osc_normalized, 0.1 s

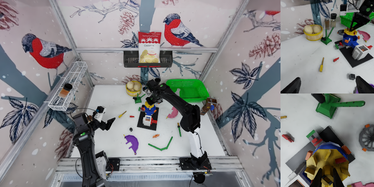R 414 -17 144, 24 21 -95, 60 -80 -2, 18. L 250 277 226, 76 -53 -38, -57 -82 0, 88. Camera -127 74 901, 65 -1 -76, -1 -100 1

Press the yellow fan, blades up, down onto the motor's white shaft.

[0.002, 0.000, -0.017, -0.006, 0.001, -0.002, 1.00, 0.000, 0.000, 0.000, 0.000, 0.000, 0.000, -0.90]
